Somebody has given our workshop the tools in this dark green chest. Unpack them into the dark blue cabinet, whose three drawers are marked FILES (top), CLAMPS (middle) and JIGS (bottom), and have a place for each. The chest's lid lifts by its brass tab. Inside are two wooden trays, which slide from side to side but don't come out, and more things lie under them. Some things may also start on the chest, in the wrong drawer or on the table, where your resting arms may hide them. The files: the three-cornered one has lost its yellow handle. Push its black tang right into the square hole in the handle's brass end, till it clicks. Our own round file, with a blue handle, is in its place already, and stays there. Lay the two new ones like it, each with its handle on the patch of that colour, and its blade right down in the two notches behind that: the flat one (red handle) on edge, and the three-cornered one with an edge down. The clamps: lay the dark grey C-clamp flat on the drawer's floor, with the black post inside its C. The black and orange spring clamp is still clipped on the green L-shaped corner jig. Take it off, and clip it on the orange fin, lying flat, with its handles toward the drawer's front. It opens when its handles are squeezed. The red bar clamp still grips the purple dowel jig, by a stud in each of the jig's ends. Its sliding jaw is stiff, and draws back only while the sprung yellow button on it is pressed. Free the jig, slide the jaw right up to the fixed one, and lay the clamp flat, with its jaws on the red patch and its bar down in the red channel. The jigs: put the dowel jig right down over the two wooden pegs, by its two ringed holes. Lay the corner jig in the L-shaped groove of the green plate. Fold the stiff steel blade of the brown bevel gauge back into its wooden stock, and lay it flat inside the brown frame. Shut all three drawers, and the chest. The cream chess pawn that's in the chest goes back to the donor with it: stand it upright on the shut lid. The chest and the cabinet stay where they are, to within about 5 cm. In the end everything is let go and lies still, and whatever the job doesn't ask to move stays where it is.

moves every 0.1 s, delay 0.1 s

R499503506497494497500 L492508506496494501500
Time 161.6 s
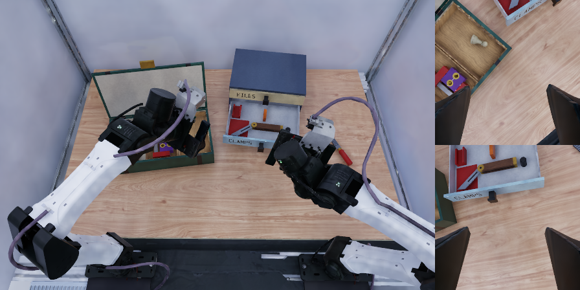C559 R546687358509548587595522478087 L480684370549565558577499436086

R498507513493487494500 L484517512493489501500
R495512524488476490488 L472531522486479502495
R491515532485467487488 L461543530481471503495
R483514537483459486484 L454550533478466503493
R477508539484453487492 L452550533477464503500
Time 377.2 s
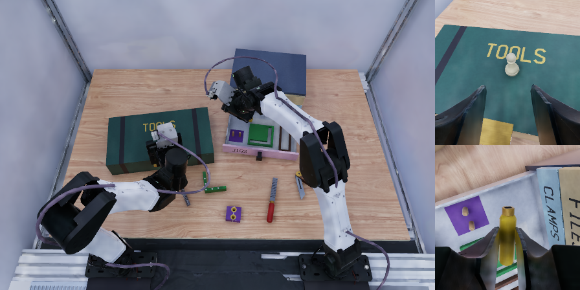C559 R515726415468584544540470587018 L451711384466514593594506533050

R490481419493525498490 L477497490464529506500
R492474418494528498490 L483501488459534504500
R495478420495531498490 L487508484458535500500
R500488420494533497490 L491513480459535495500
R497500420496534496490 L498514477464532492500
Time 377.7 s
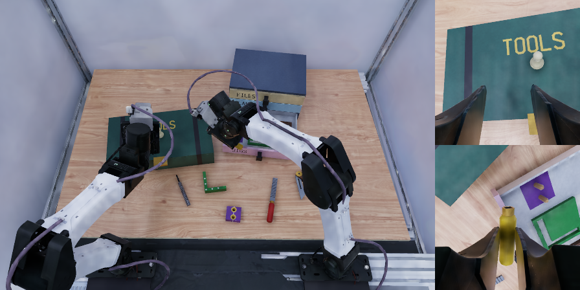C559 R506722387479588543558476578018 L439705384489545588599515505050

R494506421499534496490 L502510478470528490500
R488509426504534496490 L507505481478523491500
R485510430509534497490 L508500485485518492500
R483511436513535498490 L507496490492512494500
R483517440514535497490 L506492495496508496500
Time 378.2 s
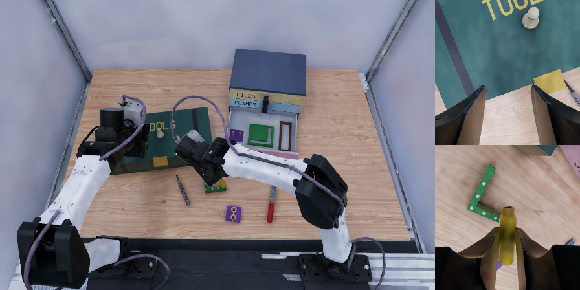C559 R493725357493588547578475557018 L436710379513571569598503478050

R491525458512530495490 L504490499499505497500
R499526475511525495490 L502488502501503498500
R512521492509518495490 L500487503502502498500
R518514505508514496490 L499489504503501499500
R516508507506509496490 L499493502
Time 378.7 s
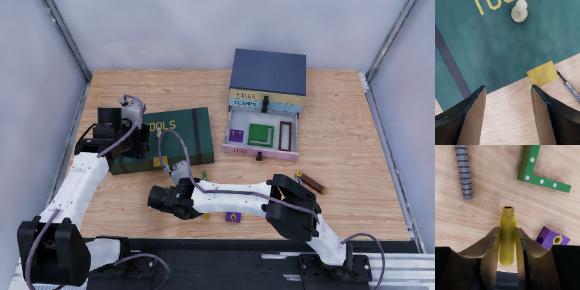C559 R484735340506584555589471534018 L437709378518573566596500473050

R516508506505505496490 L500497501
R517508505504503495490 L500497500
R517508505504503494490 L500497500
R517505504503503494490 L500497500
R516503505503503494490 L500497500
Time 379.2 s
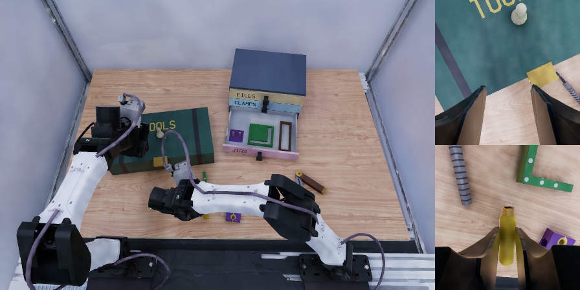C559 R484737340507583556591472530018 L437708378519573566596500472050

R516503505503502494490 L500498500
R516503505503502494490
R516504504503502494490
R513503503502502495490
R510501502501501496490
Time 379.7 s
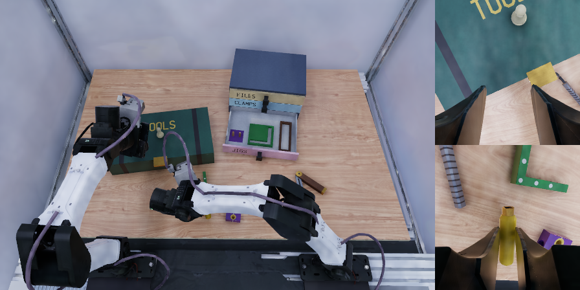C559 R486737341510581558591469528018 L437708378519572567596500472050

R506500501
R505500500
R503501499
R501501499
hold
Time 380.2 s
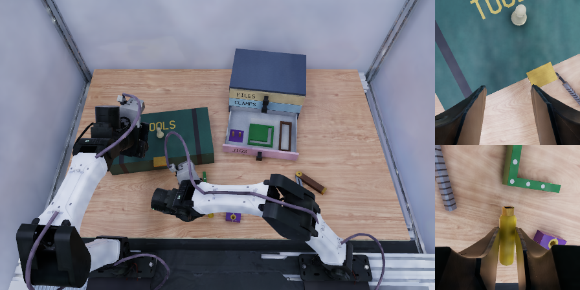C559 R488737342512580559591467527018 L437708378519572567596500472050

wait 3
R499503499
R499506499
R498509499
R498511499
R497512499
R496509500
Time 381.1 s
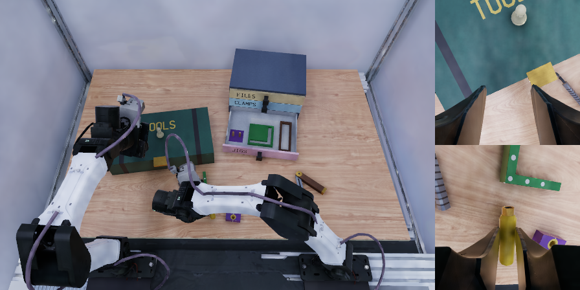C559 R489740341514580558590464527018 L437708378519572567596500472050

R494508500
R494508500500500503490
R494508500500500503490
R494508500
R494506500
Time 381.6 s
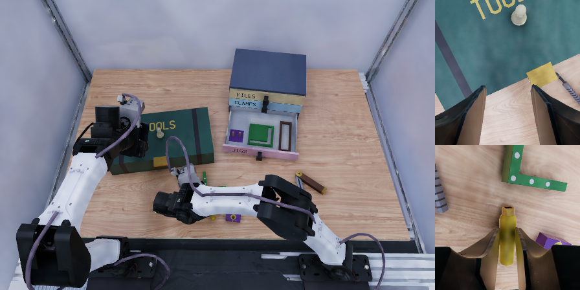C559 R490742341515580558589464527018 L437708378519572567596500472050

R494506500
R494506500
R494506500
R494506500
R494506500
R495506499
R495506498
R495505499
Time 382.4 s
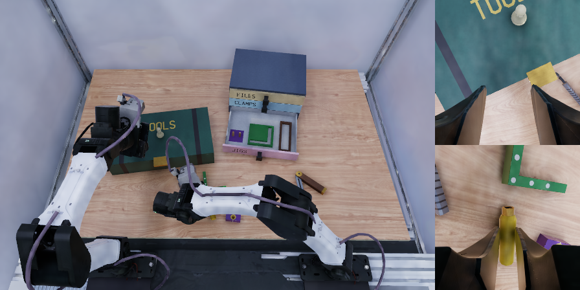C559 R489742342514580559590464526018 L437708378519572567596500472050

R495506498
R495505498
R495506498
R495506499
R497503499
R498501499500500501490
R498501499500500501514
R498502499500500501510
R498502499500500501509
hold
R501498499
R501498499
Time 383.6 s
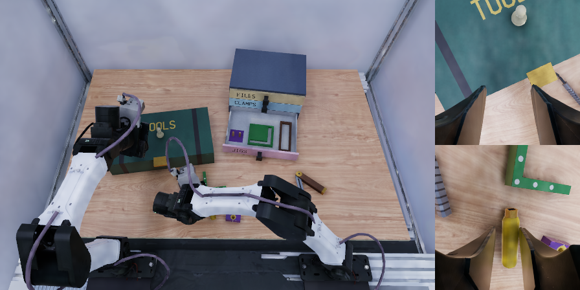C559 R489743342514580559590465526027 L437708378519572567596500472050

R500494497
R500490494
R502476493500501501519
R505462492500503503519
R522456489504512513527
R536451485507520524515
R551448482511526531523
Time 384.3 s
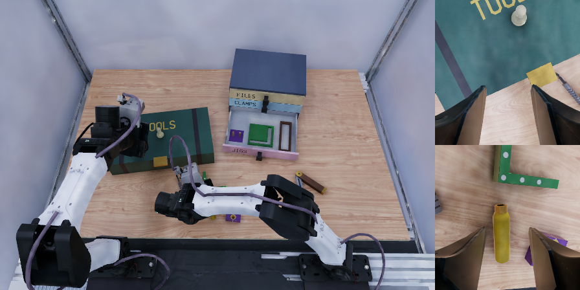C559 R494740341516579559592466520054 L437708378519572567596500472050

R549448485514530536514
R526473493513523530510
R510498499510515520500
R497514503506508510500
R494517503504504506500
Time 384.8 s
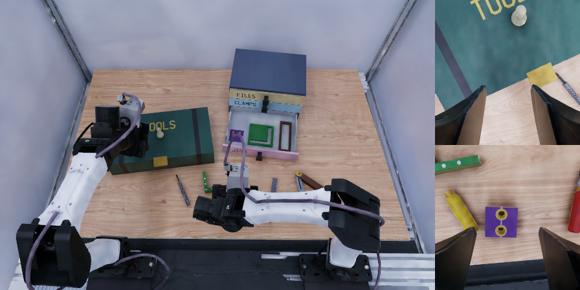C559 R511731335510577563599494491073 L437708378519572567596500473050

R493510503504501504500
R495505503504500503500
R496500503504500502500
R496498502503499501500
R498496502503499500500
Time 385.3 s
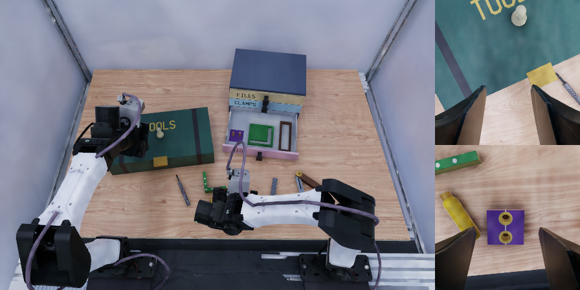C559 R509736335508577564599499488073 L437708378519572567596500473050

R500496502503499499500
R501496501503499499500
R501496501503499498500
R501496501503499498500
R501496501
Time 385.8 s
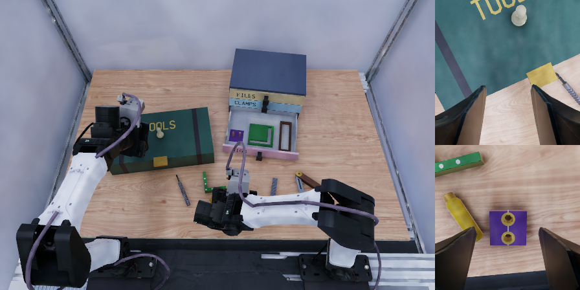C559 R509736336508576565599499489073 L437708378519572567596500473050

R501497501
R501498501
R501498500
hold
hold
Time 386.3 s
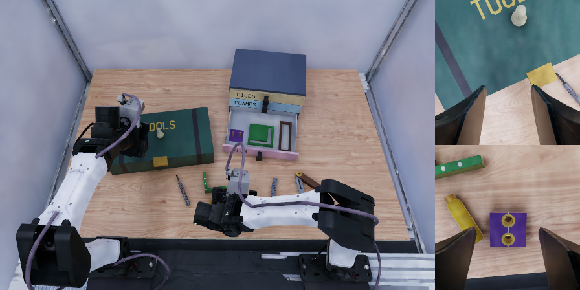C559 R509736336508574566599499489073 L437708378519572567596500473050

hold
R498498500
R498498500
R498498500
R497498500
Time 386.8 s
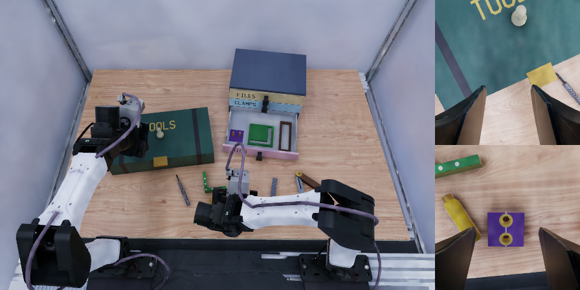C559 R510736336509574566599498489073 L437708378519572567596500473050

R498501501500500502493
R498503502499500502493
R499507502499500501487
R501511503499500501492
R500514502499500501495
R501517501
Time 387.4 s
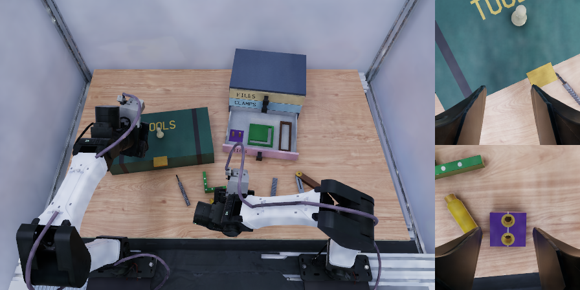C559 R509736336508574567599499489059 L437708378519572567596500473050

R503517500
R505518500
R504517500
R504515500
R504514500
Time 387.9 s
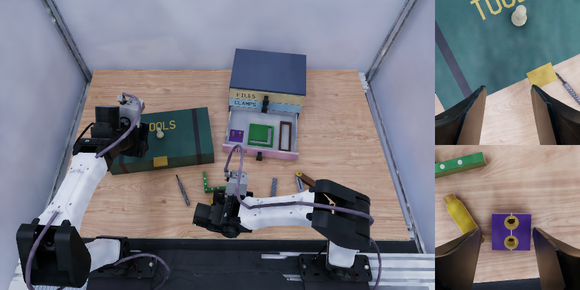C559 R508739336508574567599499489059 L437708378519572567596500473050

R505514500
R505512500
R506512500
R505510500
R506510500
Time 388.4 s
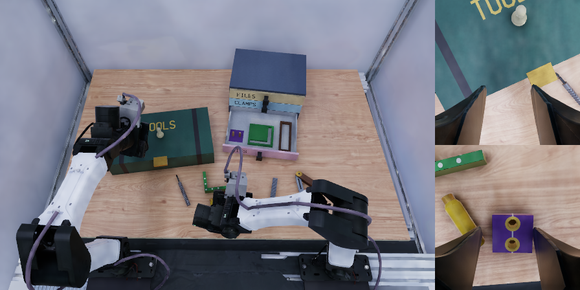C559 R508740336507574567599500489059 L437708378519572567596500473050

R506509500
R506509500
R505508500
R503505500
R501503500
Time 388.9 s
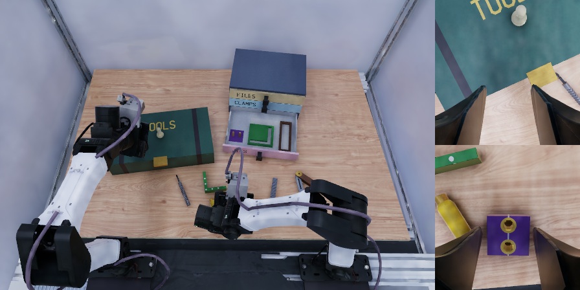C559 R509742336508574567599499489059 L437708378519572567596500473050

hold
hold
hold
hold
hold
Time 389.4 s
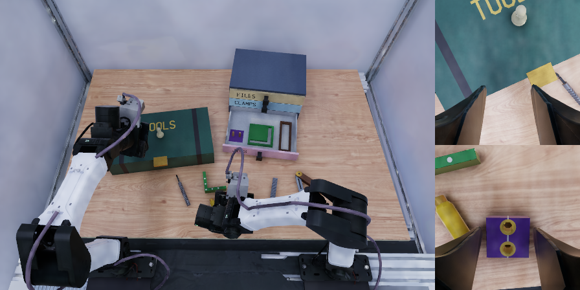C559 R509742337508574566599499489059 L437708378519572567596500473050

hold
hold
R501500499500500500476
R501500500500500500476
R501499500500500500483
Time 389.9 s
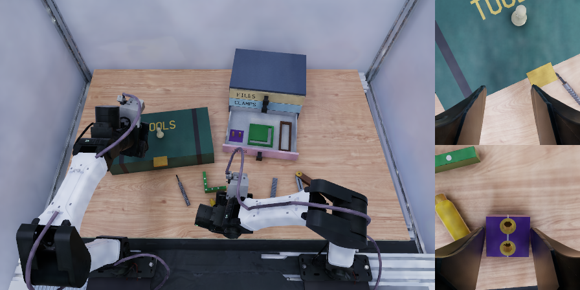C559 R509743336508575566599499489049 L437708378519572567596500473050

R500499500500500500490
R500499500500500500490
R500499500500500500490
R500489500
R500479500
R500467509497495499490
R498454519494490500490
R495453539489480501490
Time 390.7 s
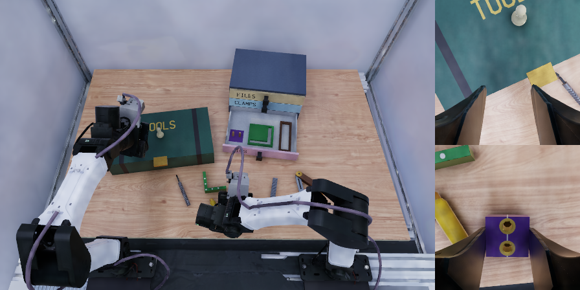C559 R511741337509577564599495491046 L437708378519572567596500473051

R493459553484470500490
R492469559480462498490
R487476559478456499490
R482479559481450500490
R485483555482447500490
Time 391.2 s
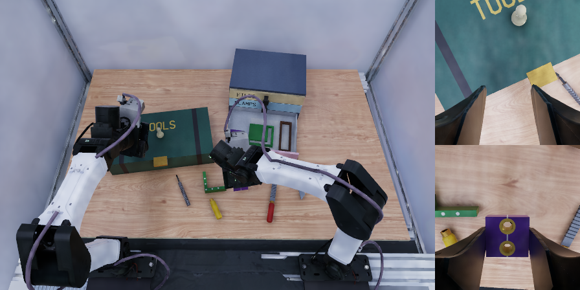C559 R513729360496589546598495517046 L437708378519572567596500473051

R489483554488445503490
R490480554494445507490
R491477553501446512490
R489475553507447516490
R487475552511449519490
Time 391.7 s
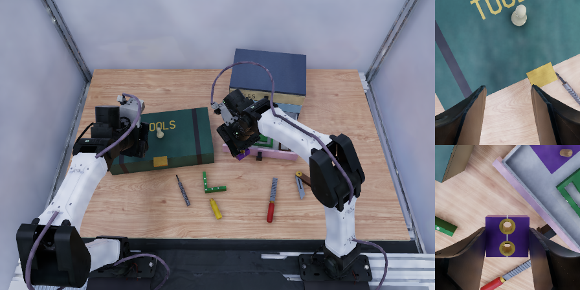C559 R514725384473593526575503566046 L437708378519572567596500473051

R485474553513450521490
R484475553514451523490
R483476553514452524490
R484491532511463519490
R484505511506474514490
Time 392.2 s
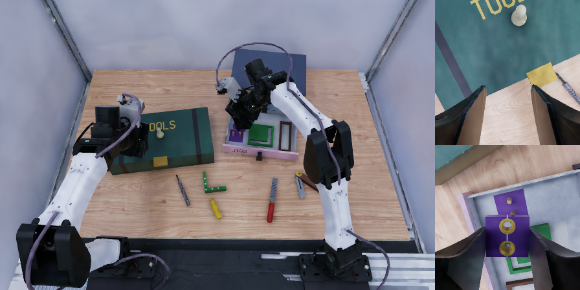C559 R515720408445582517533503594046 L437708378519572567596500473051

R483511492502483509490
R480509491502489508490
R480506496502492508490
R481502499503494508490
R480492503504495509490
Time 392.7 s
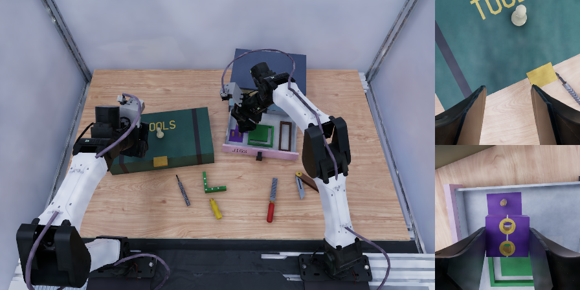C559 R516728408440580509520504598046 L437708378519572567596500473051

R480491503504495508490
R481490501504495508490
R482490501503496507490
R482490500503496507490
R482489500503496507490
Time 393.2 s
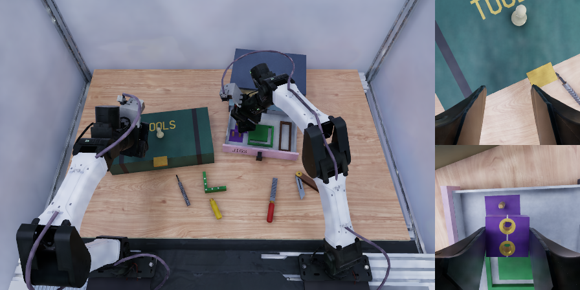C559 R516729409439579509519503598046 L437708378519572567596500473051

R483489501503496507490
R488491500502497505490
R494493501501498503490
R499495502
R500495503
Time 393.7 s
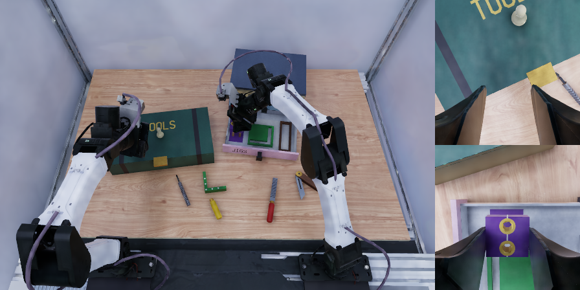C559 R511727408435575508515503599046 L437708378519572567596500473051

R501496503
R501497503
R502500501
R502502499
R502503498
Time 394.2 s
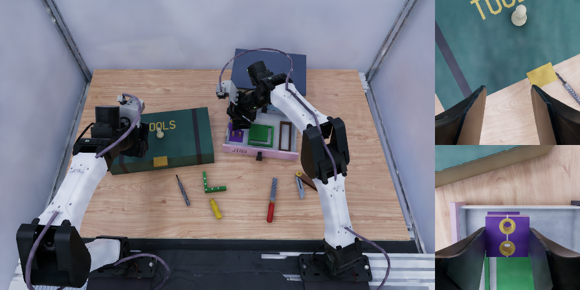C559 R510725410434574509515501599046 L437708378519572567596500473051

R502504497
R502503498
R502503499
R501503499
R500503500
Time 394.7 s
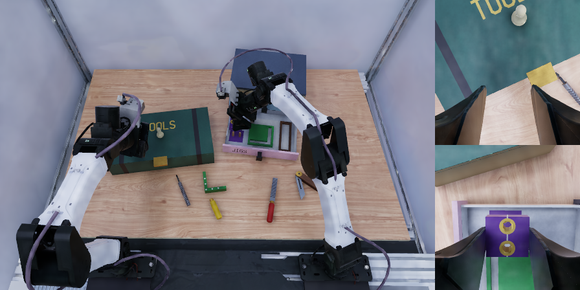C559 R511725409434575508515502599046 L437708378519572567596500473051

R500502500
R501502501
R501502501
hold
hold
hold
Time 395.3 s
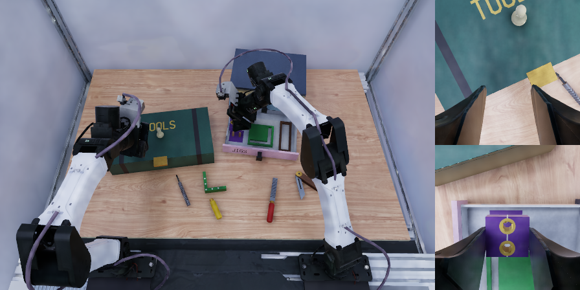C559 R511726409434575508515503599046 L437708378519572567596500473051

hold
R501502499502500500490
R501504498
R501509496503500499490
R502509496504500499490
R501503498505500500490
R500496502507500500490
R498491505508500501490
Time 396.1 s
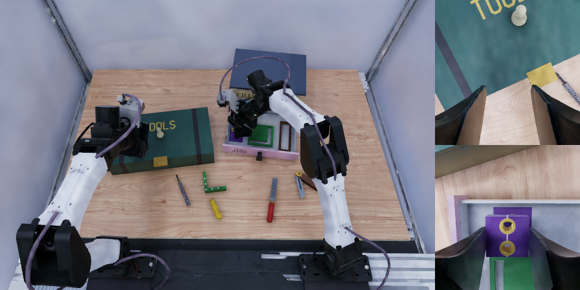C559 R512733406436576505515506599046 L437708378519572567596500473051

R499492504508500501490
R499493503507500501490
R500493502506500501490
R500490501506500500490
R500488501505500500490
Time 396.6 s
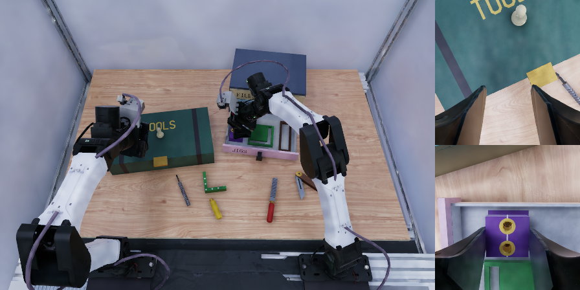C559 R511736407435576507515503599046 L437708378519572567596500473051

R500486501505500500490
R500485501505500501490
R500485501505500501490
R500485501505500500490
R500485501505500500490
